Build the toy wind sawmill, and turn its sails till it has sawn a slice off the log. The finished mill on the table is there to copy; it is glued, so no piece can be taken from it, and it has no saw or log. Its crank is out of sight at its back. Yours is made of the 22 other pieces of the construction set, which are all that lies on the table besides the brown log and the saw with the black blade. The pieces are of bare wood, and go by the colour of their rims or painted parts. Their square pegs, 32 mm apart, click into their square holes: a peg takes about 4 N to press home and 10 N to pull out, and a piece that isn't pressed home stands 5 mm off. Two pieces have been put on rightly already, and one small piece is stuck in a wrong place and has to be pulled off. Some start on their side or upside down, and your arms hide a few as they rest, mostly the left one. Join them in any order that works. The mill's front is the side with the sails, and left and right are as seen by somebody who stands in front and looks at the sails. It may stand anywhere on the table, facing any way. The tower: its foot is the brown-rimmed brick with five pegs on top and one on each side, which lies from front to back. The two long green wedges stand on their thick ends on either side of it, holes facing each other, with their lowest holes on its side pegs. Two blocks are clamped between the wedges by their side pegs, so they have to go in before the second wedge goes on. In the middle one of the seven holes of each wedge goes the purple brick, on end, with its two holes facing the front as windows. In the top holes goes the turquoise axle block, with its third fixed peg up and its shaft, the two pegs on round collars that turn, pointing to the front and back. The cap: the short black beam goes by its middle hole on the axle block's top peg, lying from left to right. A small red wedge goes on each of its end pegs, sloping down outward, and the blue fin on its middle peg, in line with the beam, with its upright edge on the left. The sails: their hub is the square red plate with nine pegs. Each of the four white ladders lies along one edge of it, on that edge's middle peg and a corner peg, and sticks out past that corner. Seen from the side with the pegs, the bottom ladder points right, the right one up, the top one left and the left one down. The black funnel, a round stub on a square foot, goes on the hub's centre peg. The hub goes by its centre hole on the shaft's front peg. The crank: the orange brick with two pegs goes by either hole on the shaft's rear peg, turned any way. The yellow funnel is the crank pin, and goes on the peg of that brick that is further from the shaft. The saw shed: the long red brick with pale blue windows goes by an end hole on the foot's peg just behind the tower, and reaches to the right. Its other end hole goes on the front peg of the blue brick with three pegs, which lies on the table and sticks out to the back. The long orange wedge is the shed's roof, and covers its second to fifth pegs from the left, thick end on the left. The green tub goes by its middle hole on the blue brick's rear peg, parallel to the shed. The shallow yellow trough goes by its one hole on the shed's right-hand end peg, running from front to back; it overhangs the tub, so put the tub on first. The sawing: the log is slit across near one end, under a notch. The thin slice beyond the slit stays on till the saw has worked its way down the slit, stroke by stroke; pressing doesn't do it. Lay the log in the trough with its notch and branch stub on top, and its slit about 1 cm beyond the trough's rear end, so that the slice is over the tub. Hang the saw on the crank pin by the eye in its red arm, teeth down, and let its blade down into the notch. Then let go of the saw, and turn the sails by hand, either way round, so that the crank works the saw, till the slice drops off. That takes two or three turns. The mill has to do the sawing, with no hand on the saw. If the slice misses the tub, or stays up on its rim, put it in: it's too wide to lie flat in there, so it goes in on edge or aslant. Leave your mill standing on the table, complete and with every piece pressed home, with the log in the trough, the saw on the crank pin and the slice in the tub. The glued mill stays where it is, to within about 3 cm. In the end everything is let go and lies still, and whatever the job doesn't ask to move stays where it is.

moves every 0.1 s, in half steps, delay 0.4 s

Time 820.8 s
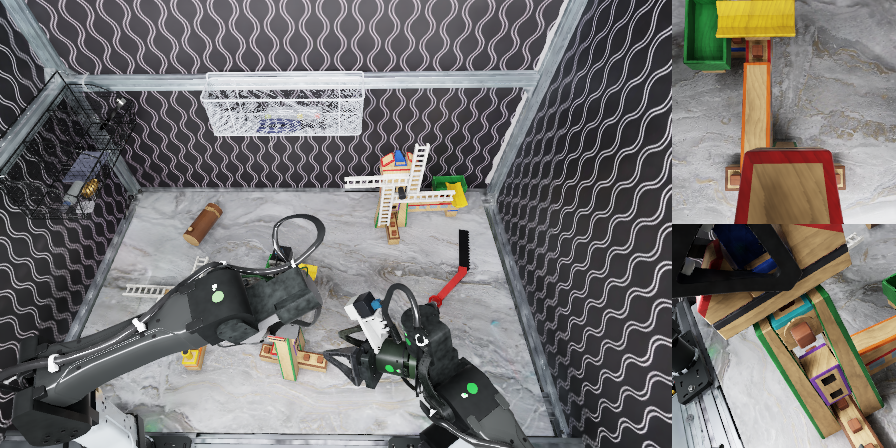C552 R496668311413537533547538580057 L475664327509586551598500482031

L497518497497500505490
L497518497497500505490
L497516497497500505490
L495516497497500505490
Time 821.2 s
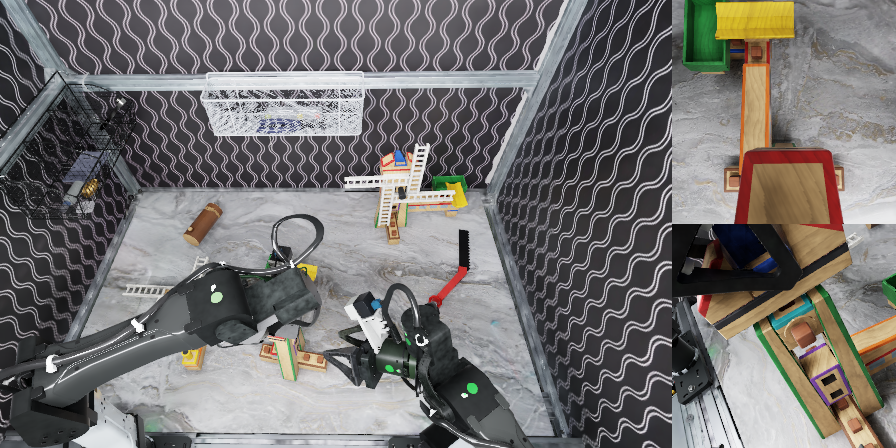C552 R496668311413537533547538580057 L475664327510585551598499482031

L495516497495500505490
L495518495494500507490
L495518495494500507490
L495516495494500507490
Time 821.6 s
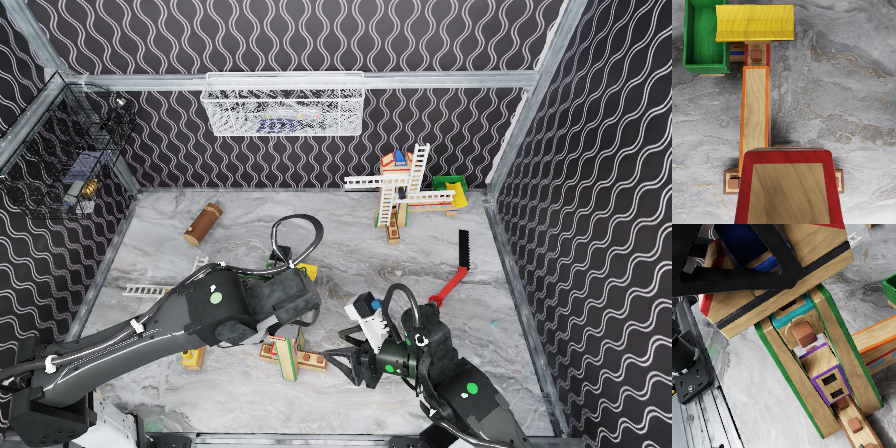C552 R496668311413537533547538580057 L475664328510585552598499482031

L495516495494500507490
L495516495494500507490
L495516495494500507490
L497510497497500503490
L498504499498500501490
L500500500
L500496500500500500490
L499494498497500503490
L497494497492500508490
L499488498492500506490
L497480497495500505490
L497472497
L497462497
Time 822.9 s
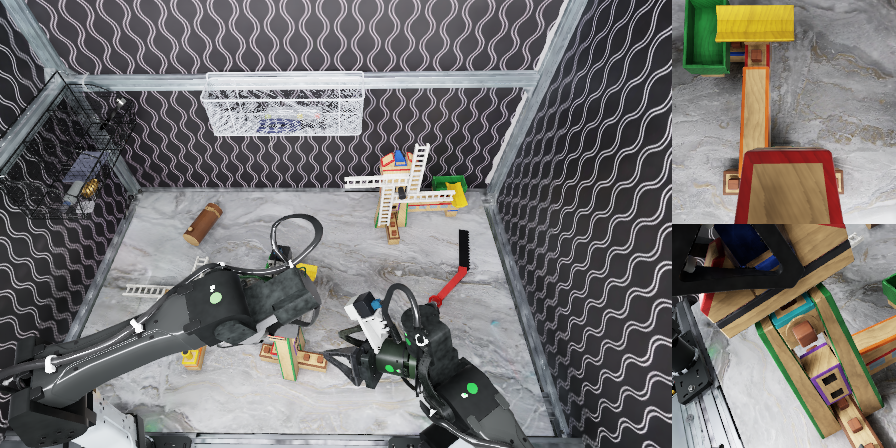C552 R496668311413537533547538579057 L475664328510585551598499482031

L497454497
L496444499503500495490
L498448501506500493490
L498456501506500491490
